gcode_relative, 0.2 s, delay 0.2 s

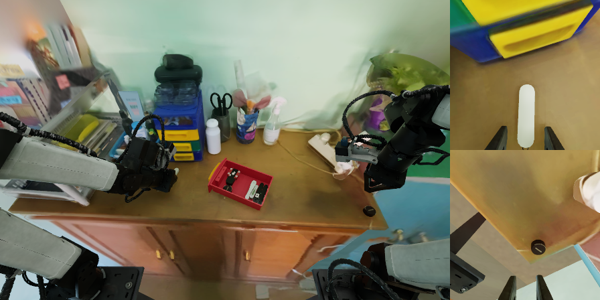R 207 -369 123, -1 0 -100, 79 -62 -1, 19. L 307 197 16, 57 -19 -80, -33 -95 0, 35. Camera -79 -4 555, 69 2 -72, 1 -100 -1

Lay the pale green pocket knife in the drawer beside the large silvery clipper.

T1 G91 G1 X0.0 Y0.0 Z0.0 A0.0 B0.0 C0.0 S18.5
T2 G91 G1 X0.4 Y0.1 Z0.0 A0.0 B0.0 C0.0 S35.6
